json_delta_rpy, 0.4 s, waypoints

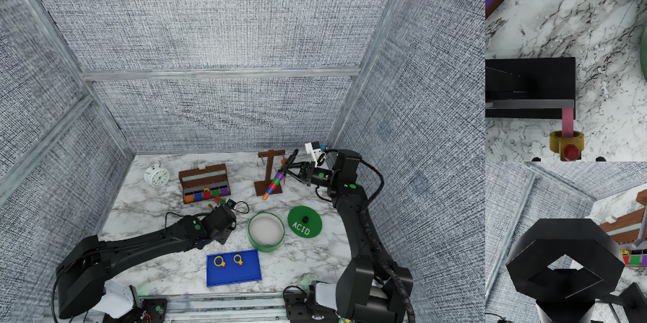R 359 -222 318, 45 88 -13, 36 -32 -88, 20. L 256 11 98, 50 -20 -84, -54 -83 -13, 34. Camera -61 -66 846, 66 -1 -76, -3 -100 -1

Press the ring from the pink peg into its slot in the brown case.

{"right": {"position": {"x": 0.2, "y": -0.1, "z": 0.0}, "grip": 0.00}, "left": {"position": {"x": 6.4, "y": -5.2, "z": -7.6}, "rotation": {"roll": 0.5, "pitch": -1.7, "yaw": -0.7}}}
